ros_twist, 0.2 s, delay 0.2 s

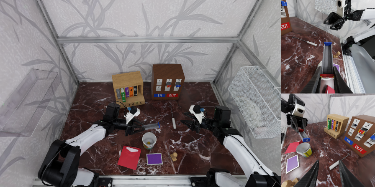R 287 -184 194, 50 80 -33, 85 -52 4, 49. L 246 49 169, 0 -95 -31, -91 -13 40, 28. Camera -119 59 889, 64 0 -77, -1 -100 0

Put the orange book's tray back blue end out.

right_twist: {linear: {x: -0.021, y: 0.116, z: 0.023}, angular: {x: 0.05, y: -0.09, z: 0.70}}
right_gripper: {position: 0.050}
left_twist: {linear: {x: 0.016, y: 0.004, z: 0.000}, angular: {x: 0.09, y: -0.55, z: -0.20}}
left_gripper: {position: 0.000}
